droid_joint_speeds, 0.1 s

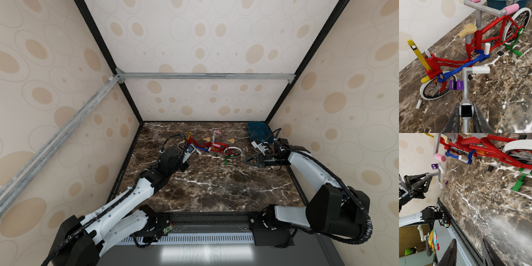R joints -10 79 55 -63 -61 -19, 250 -202 191, 18 86 -48, 27 -51 -82, 31. L joints -34 60 35 -5 -1 19, 290 116 193, 73 -47 -50, -64 -71 -28, 16. Camera -55 63 793, 65 -1 -76, -1 -100 1

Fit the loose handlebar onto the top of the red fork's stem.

[0.00, 0.00, 0.00, 0.00, 0.00, 0.00, 0.66, -0.12, 0.36, -0.04, 0.35, 0.28, -0.04, 1.00]
